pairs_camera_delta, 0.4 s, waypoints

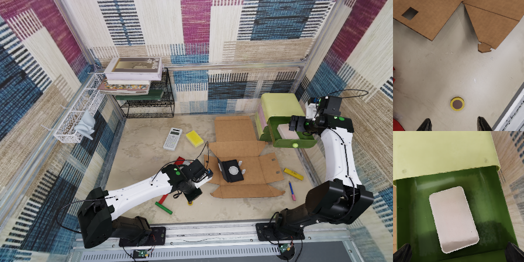R 485 -25 773, 16 -2 99, 98 15 -15, 93. L -9 278 769, 25 50 83, 53 64 -55, 43. Camera 883, -3 -63 -78

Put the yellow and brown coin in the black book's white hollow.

R: rotation rx=-0.1 ry=+0.0 rz=+0.0 grip=+1 | L: position x=-34 y=+53 z=+29 rotation rx=+1.2 ry=-3.2 rz=-2.9 grip=+3
